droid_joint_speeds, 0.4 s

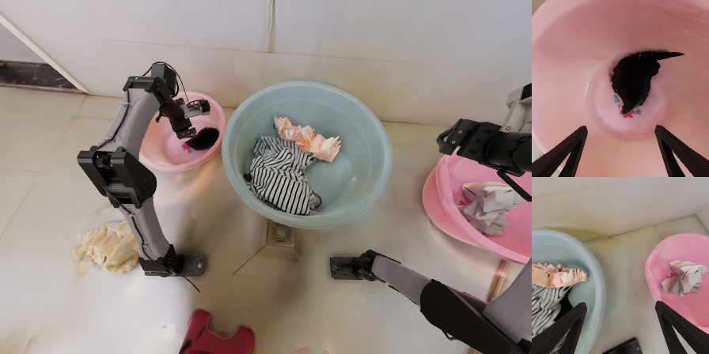R joints -22 77 108 -81 1 0, 276 -433 375, 59 -24 -77, -38 -92 0, 91. L joints -1 130 126 -70 2 65, 504 312 135, 26 -2 -96, -88 -40 -23, 91. Camera 56 -3 728, 37 2 -93, 2 -100 -1

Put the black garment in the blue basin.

[0.00, 0.00, 0.00, 0.00, 0.00, 0.00, 0.00, 0.02, 0.03, -0.02, 0.03, -0.01, 0.04, 0.00]
